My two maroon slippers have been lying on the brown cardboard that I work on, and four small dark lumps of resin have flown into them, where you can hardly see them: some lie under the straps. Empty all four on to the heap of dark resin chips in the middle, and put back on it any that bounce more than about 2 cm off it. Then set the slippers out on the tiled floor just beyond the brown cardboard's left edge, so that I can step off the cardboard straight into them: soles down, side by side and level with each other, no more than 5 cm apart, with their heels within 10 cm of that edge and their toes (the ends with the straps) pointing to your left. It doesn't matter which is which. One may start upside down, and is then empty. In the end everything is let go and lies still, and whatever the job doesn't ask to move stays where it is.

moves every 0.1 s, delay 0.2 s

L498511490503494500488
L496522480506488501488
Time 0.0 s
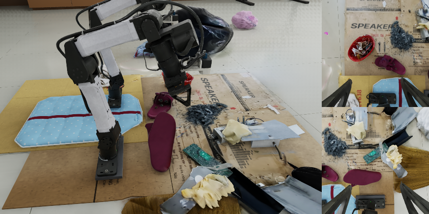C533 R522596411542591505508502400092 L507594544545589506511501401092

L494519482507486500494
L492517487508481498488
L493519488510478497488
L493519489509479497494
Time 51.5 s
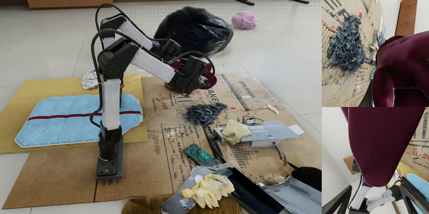C533 R525613497490518598473594480092 L539633511569542441529409469010

R491499458497508498500
R487502459495511500500
R488504466495511500500
R490505466494513500500
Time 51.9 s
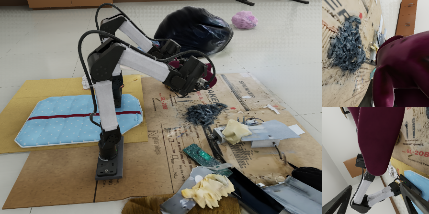C533 R522609484499521598471593479092 L539633511569542442529409469010

R491510463493515502500
R492511465493515503500
R492510466493515502500
R492511468493514503500
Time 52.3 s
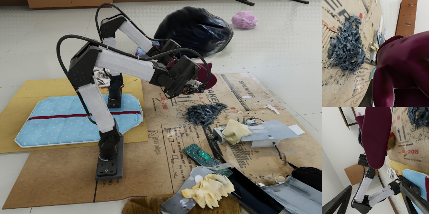C533 R519606472514526596469593479092 L539633511569542442529409469010

R493513470493514503500
R497514480495510502500
R497515483496508503500
R497517484496508505500
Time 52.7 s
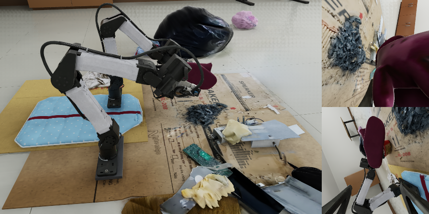C533 R516604463527530591467592479092 L539633511569542442529409469010

R496516484496508504500
R496514486496507503500
R496516488497506504500
R497516489497505505500
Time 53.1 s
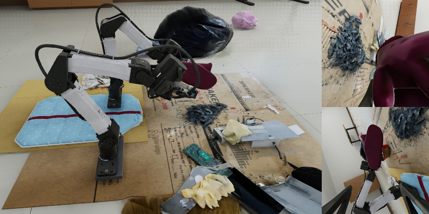C533 R515604458534532588466592479092 L539633511569542442529409469010

R497517489497505505500
R498515490498505504500
R498514491498504503500
R498515494498503505500
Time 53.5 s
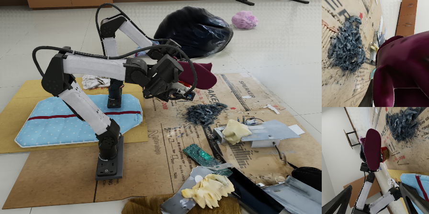C533 R514604455538534586464591480092 L539633511569542442529409469010

R499517496499502505500
R500516498499501505500
R500515498499501504500
R500515498499501504500
